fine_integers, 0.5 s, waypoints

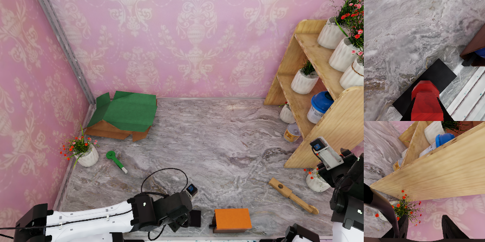R 212 -403 305, 83 -38 -42, 12 -60 79, 46. L 113 72 94, 34 -39 -86, -75 -66 1, 22. Camera -117 69 891, 62 0 -78, 0 -100 0
21182,-40299,30530,20643,6610,10263,4573,11342,7204,9352,25746,-11629,7155,2194

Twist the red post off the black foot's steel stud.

21182,-40297,30525,20653,6612,10263,4536,10956,9260,7529,29867,-5487,7300,868
